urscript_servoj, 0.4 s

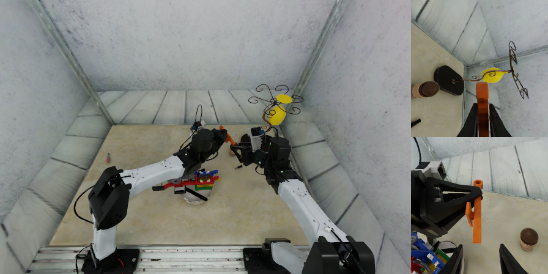R joints 0 70 45 2 -39 3, 366 -196 248, 72 63 -30, 56 -78 -28, 44. L joints -49 117 92 14 -15 -76, 432 -139 268, 81 -56 -17, -3 -34 94, 10. Camera -55 -55 792, 66 -1 -75, -1 -100 0
servoj([0.0035, 1.2192, 0.7924, 0.0391, -0.6804, 0.0566]) # right
rq_move(141) # right
servoj([-0.8613, 2.0364, 1.5988, 0.2530, -0.2583, -1.3211]) # left
rq_move(228) # left

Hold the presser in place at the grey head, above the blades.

servoj([0.0253, 1.2266, 0.8283, 0.0286, -0.6522, 0.0484]) # right
rq_move(140) # right
servoj([-0.8613, 2.0363, 1.5988, 0.2492, -0.2582, -1.3210]) # left
rq_move(255) # left
